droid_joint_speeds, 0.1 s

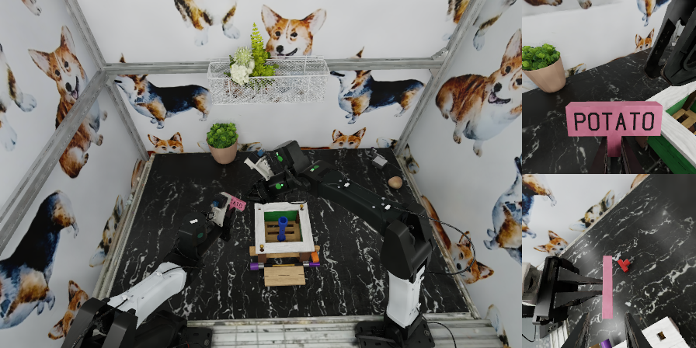R joints 37 110 99 -32 -38 7, 344 91 230, 7 83 -56, 76 -41 -51, 34. L joints -20 66 23 28 8 6, 330 152 177, 84 -47 -27, -51 -86 -7, 12. Camera -130 61 891, 64 -1 -76, -3 -100 -1

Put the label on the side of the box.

[0.00, 0.00, 0.00, 0.00, 0.00, 0.00, 0.66, 0.00, 0.00, 0.00, 0.00, 0.00, 0.00, 1.00]
